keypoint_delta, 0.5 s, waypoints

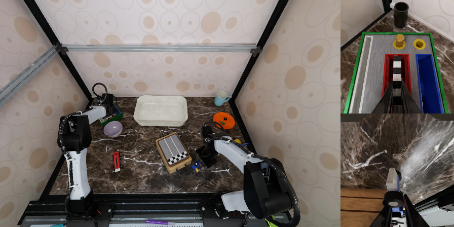R 175 747 265, -15 99 -6, 50 2 -87, 23. L -439 753 625, -43 74 52, 77 -1 64, 15. Camera 795, 1 77 64, 100 -1 0

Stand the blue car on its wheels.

R470400522544504492521503533 L501499499504499503497499497
